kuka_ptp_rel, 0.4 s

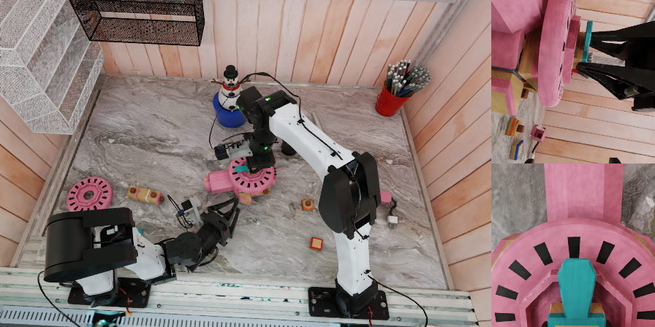R joints 35 120 110 -76 -10 -69, 329 -44 119, -6 18 -98, 97 24 -1, 30. L joints -72 100 15 80 -37 -102, 205 -3 116, 82 -57 -8, 15 8 98, 43. Camera -91 -30 853, 50 1 -86, 4 -100 2

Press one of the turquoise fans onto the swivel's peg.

R: PTP_REL {A1 -0.01, A2 1.19, A3 -3.05, A4 1.15, A5 1.54, A6 -0.02}
R: GRIP(19.1)
L: GRIP(42.8)
